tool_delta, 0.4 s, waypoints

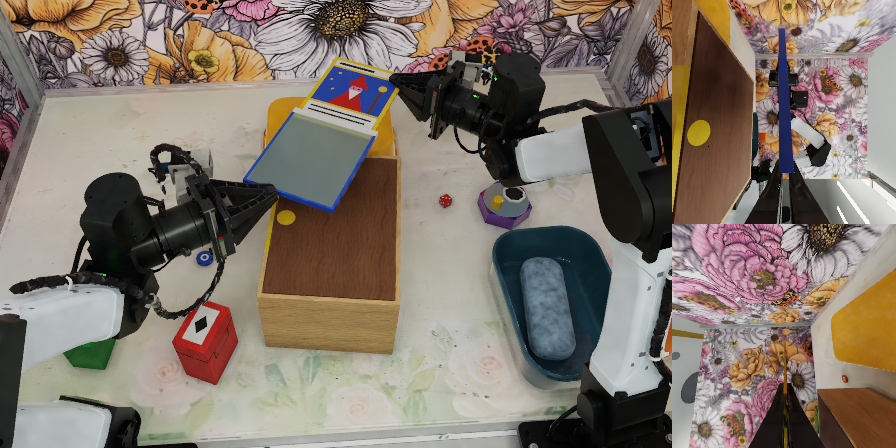R 90 593 731, -83 1 56, 0 100 -2, 3. L -86 587 504, 87 0 49, 0 -100 0, 7. Camera 813, 0 79 61, 100 0 0

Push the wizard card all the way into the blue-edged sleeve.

R492497495502503498497 L500500500500500500493
